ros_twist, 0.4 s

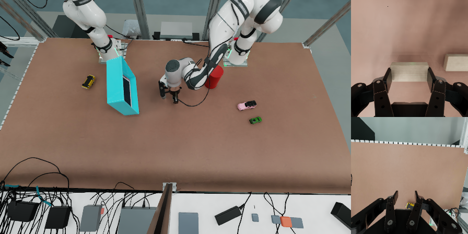R 309 -921 301, 0 0 -100, -100 -2 0, 55. L 396 22 37, 0 3 -100, -98 -19 -1, 60. Camera 840 28 931, -32 0 -95, -2 100 1

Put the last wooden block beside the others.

right_twist: {linear: {x: 0.000, y: 0.000, z: 0.000}, angular: {x: 0.00, y: 0.00, z: 0.00}}
right_gripper: {position: 0.054}
left_twist: {linear: {x: -0.002, y: -0.001, z: -0.022}, angular: {x: 0.00, y: 0.00, z: 0.01}}
left_gripper: {position: 0.019}
